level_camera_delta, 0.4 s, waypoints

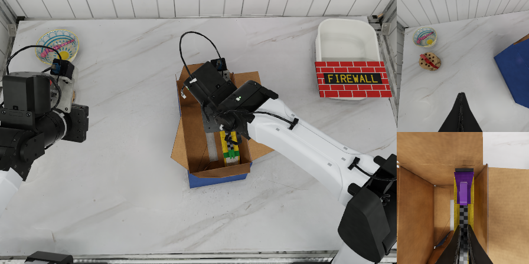R 60 709 359, 2 89 46, 99 -9 13, 13. L -253 647 330, 12 77 63, 98 -1 -18, 0. Camera 846, 0 91 40, 100 0 0

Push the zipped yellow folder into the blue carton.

R510529504501501495487 L500500500
